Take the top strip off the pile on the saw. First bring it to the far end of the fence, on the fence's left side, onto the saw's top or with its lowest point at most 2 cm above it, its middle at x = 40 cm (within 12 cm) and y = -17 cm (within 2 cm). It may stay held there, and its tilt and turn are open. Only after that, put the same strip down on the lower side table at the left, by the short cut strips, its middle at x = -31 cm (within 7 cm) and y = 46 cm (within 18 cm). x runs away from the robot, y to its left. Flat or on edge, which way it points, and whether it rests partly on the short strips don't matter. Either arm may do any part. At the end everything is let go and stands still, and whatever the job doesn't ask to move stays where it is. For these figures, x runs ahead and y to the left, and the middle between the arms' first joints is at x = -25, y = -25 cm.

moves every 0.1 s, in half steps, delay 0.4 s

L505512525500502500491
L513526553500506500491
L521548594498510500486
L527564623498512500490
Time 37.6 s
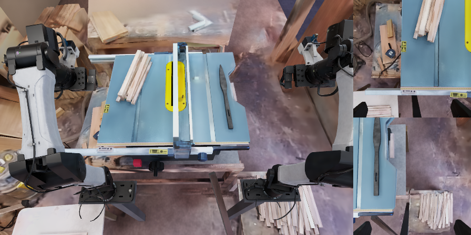C558 R600635369500588548600499502095 L421635366499589545600500503095

L526574642500510500486
L528574647502510500490
L526572648504510501486
L528566649508510500490
L528564649510510500486
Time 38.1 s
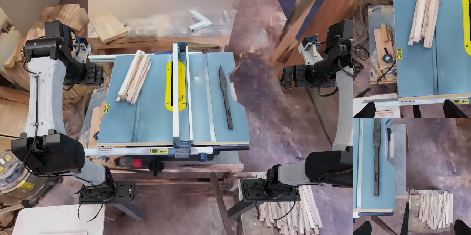C558 R600635369500588548600499502095 L426645382503591542600499494073

L527566645510510500490
L526576638508508500488
L526586627508508500493
L523582605506508501500
L520576588506506501500
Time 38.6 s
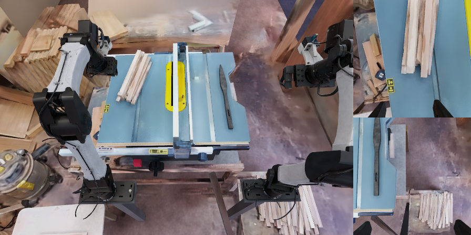C558 R600635369500588548600499502095 L432663410507592539599499486050

L515556566506504501500
L510542551508504500500
L507520533506502501500
L505506524506502501500
L505500515
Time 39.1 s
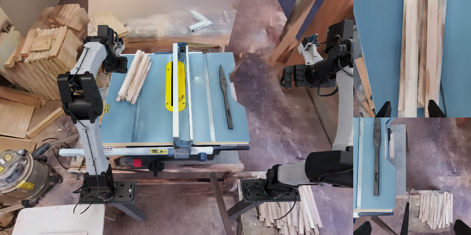C558 R600635369500588548600499502095 L436683429508592539598499483043

L504500511
L504500509
L504502507
L504502507
L503504504
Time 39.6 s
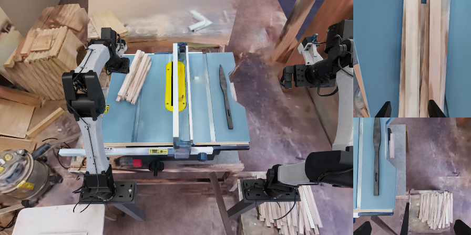C558 R600635369500588548600499502095 L436685432508591541598499482043

L502504502
hold
hold
hold
L500512498
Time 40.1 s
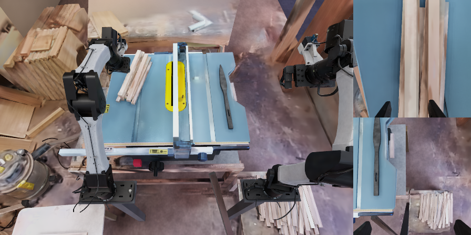C558 R600635369500588548600499502095 L437685433508591542598499481043

L500526498
L500542498498502500500
L501554494
L501554496
L499552496
L500546498
L500540498
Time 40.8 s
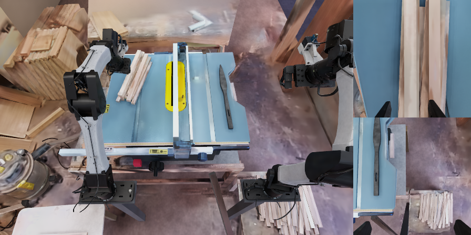C558 R600635369500588548600499502095 L437689433508591542598500481043

L499534496
L501530496
L501524494
L501518494
L500516492
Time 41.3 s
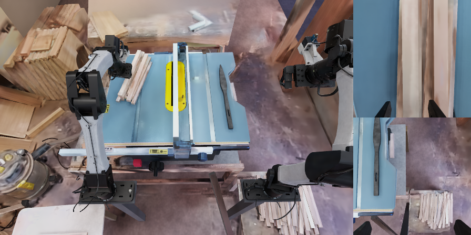C558 R600635369500588548600499502095 L437695434508591542598500480043

L500516490
L500518490
L500518490
L500514490
L501508496
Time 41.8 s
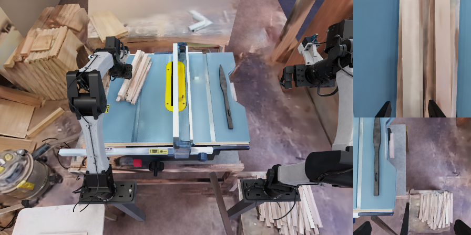C558 R600635369500588548600499502095 L437696434508590543598500480043

L500504498
hold
hold
L500500500500500500460
L500500500500500500460
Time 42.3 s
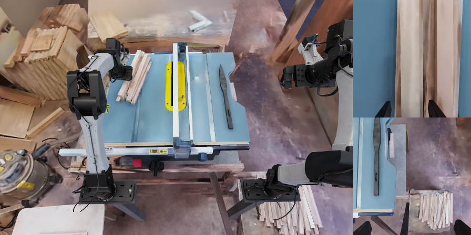C558 R600635369500588548600499502095 L437698433508591541598500480043

L500500498500500500481
L500500498500500500483
L500500498500500500483
L500500498500500500483
hold
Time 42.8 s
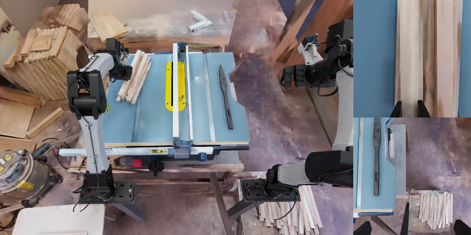C558 R600635369500588548600499502095 L437698433508591541598500480019

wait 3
L510480500500500498490
L520460500497498496490
L559442498493492487490
L597428497490488480490
L629436494486482472490
L644458483479478467490
L636484477475476466490
L624498475475474466490
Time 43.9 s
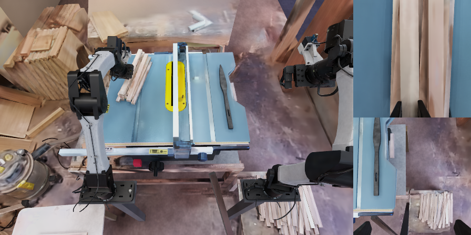C558 R600635369500588548600499502095 L443692433510591540598497481019

L608504480477474468490
L600504488482476469490
L586506499484480473490
L576510503487482476490
L560514504490486482490
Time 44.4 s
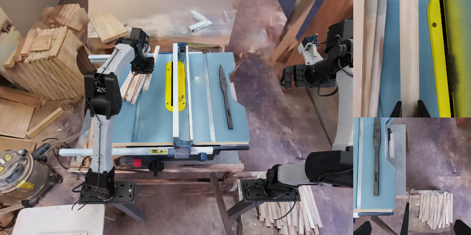C558 R600635369500588548600499502095 L471689431522592532597480490019

L548518505491490484490
L535512509493492487490
L523508514498494490490
L514498509498496492490
L510488508501496494490
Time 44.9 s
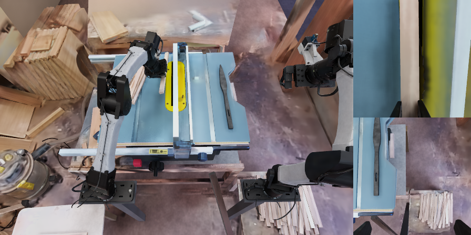C558 R600635369500588548600499502095 L485695430530592526595469501019

L510484508501496494490
L508486509501498494490
L508486509501498494490
L507488507
L505490503
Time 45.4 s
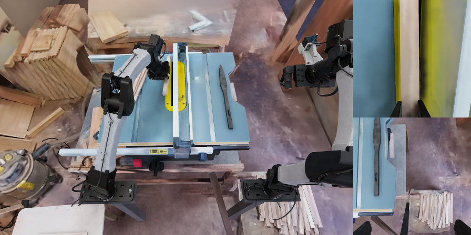C558 R600635369500588548600499502095 L486697431531592526594467503019

L502494500
hold
hold
hold
hold
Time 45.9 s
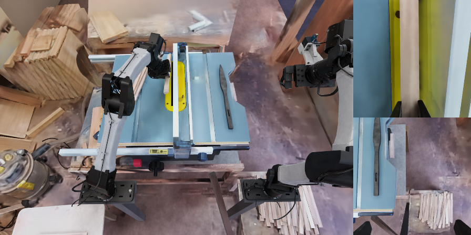C558 R600635369500588548600499502095 L487695432533591526594465503019

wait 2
L493480497505498505490
L486460493510496510490
L457434478516492517490
L432402465521488524490
L396382448526482527490
L373380446532480528490
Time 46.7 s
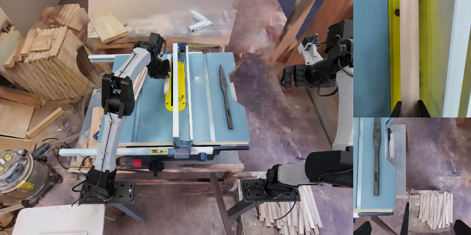C558 R600635369500588548600499502095 L487697430532592525594466504019

L347406441528476529490
L332432444524474530490
L329458441520474529490
L333470432516476527490
L339472428515476525490
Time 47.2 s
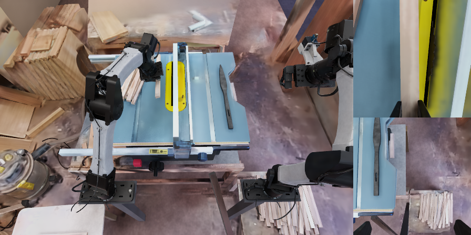C558 R600635369500588548600499502095 L468682415515593533597480512019

L341470428515474524490
L341472428513472522490
L342476424510470520490
L343482419508470519490
L346486413508468519490
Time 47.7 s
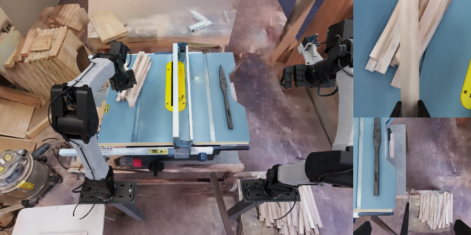C558 R600635369500588548600499502095 L440681401499593536595490528019

L349488408506466517490
L352490405505466515490
L358494402505464515490
L363500397505464513490
L370504391502464512490
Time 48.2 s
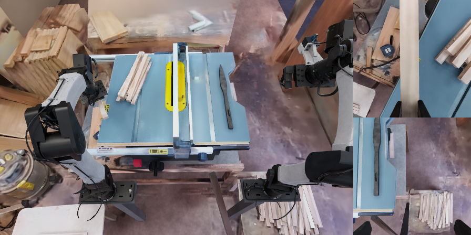C558 R600635369500588548600499502095 L406681382483593534584496554019

L376506388504464511490
L385510382504464511490
L394514379504464509490
L402520377504464509490
L407524374504466511490
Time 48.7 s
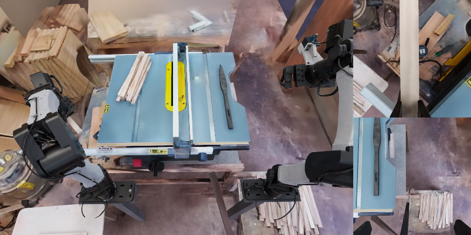C558 R600635369500588548600499502095 L378684359471592525563499578019

L417538372502468512490
L423546369502468510490
L429562371500470510490
L434572373500472508490
L443586379500474510490
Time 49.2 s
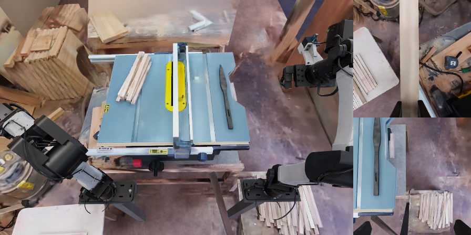C558 R600635369500588548600499502095 L360690334464592516538499592019

L448594384500478512490
L456606395499482515490
L458612404499484515490
L463620418497488517490
L465624426498492519490
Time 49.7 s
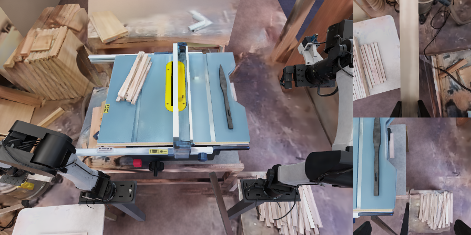C558 R600635369500588548600499502095 L349707307464593506513499599019

L469630435496494521490
L470632441496496521490
L470632451496498523490
L465630458495500524490
L456628464495500525490
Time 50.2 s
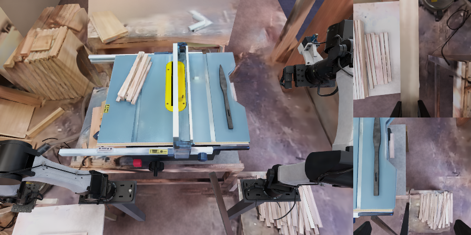C558 R600635369500588548600499502095 L348738289466594502500498600019

L457628468495502525490
L464630473494502522490
L473630475493502518490
L480616482495502515490
L485606485496502513490
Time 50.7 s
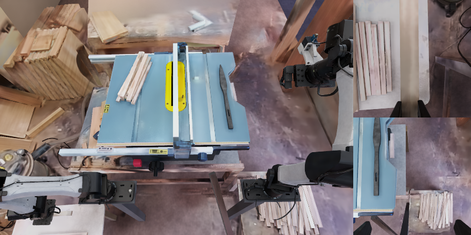C558 R600635369500588548600499502095 L348772283465594501496498600019

L489586486496502511490
L492574489498502509490
L494554491497502507490
L496542493
L501520494
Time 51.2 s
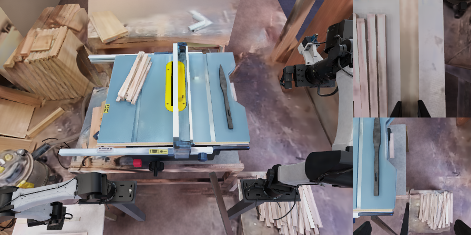C558 R600635369500588548600499502095 L346800280460592500496499600019

L503506493
L505496495
L503496495
L503496495
L503496495
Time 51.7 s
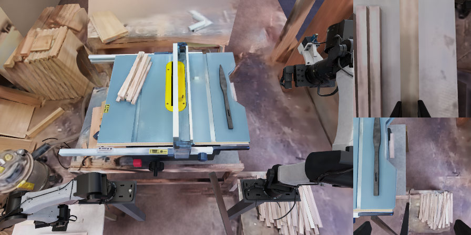C558 R600635369500588548600499502095 L345810280458591499496499600019

L505496495
L505496497
L504498499
hold
L496498501
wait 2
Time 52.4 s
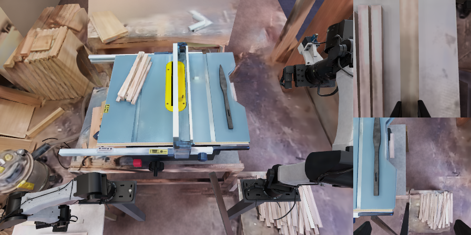C558 R600635369500588548600499502095 L346809279458591499497500600019

hold
L498516500
L498534500
L500552502
L511564504
L518562507501500494490
L517558505501500494490
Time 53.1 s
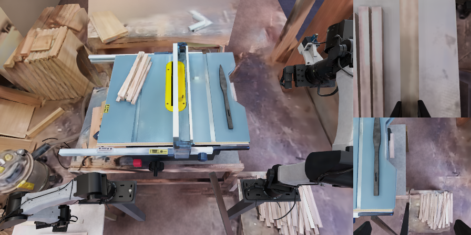C558 R600635369500588548600499502095 L344810279456590498497500600019

L513548505501500494490
L511542504501500494490
L513532504501500494490
L513528505501500494490
L513520505501500494490
